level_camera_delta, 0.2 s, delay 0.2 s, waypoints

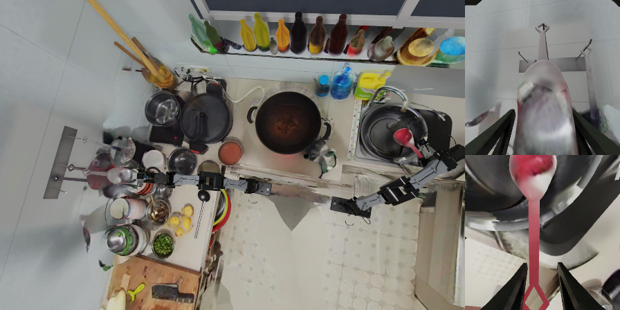R 636 1522 196, 14 97 18, 90 -20 40, 46. L -868 1163 119, -82 -57 5, 7 -1 100, 81. Camera 1622, -25 95 17, 97 25 0

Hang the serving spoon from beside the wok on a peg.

R490512501498501503499 L456504512499502500470
